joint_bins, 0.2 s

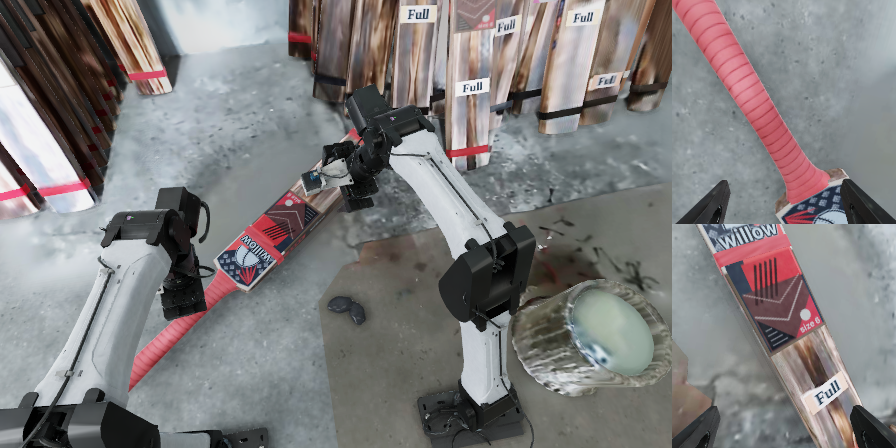R joints 16 125 124 -70 -24 -87, 452 -51 179, 17 47 -87, 93 20 30, 95. L joints -6 95 81 -78 -15 -108, 289 267 145, -2 27 -96, 98 20 3, 81. Camera 65 10 783, 45 -7 -89, -16 -99 0

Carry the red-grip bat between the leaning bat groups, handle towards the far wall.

129 136 140 122 127 122 255 128 130 127 129 128 121 216
